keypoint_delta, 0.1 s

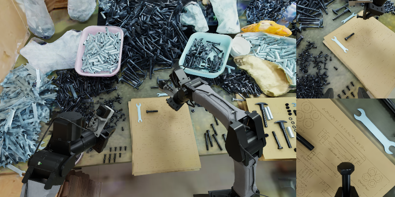R 119 788 405, -19 96 22, 65 -4 76, 10. L -145 601 211, 44 68 59, 80 0 -60, 34. Camera 870, -1 88 48, 100 1 0

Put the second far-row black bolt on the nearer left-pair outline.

R438496491500500478468500472 L500500500503500497496500503
